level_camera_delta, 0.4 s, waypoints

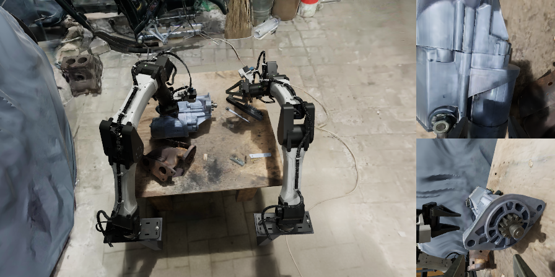R 79 776 684, -95 29 10, 30 92 26, 47. L -150 770 590, 21 97 10, 20 6 -98, 39. Camera 931, -2 86 51, 100 2 0

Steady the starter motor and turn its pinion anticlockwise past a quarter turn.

R484570516476502527499 L503525497490508500499
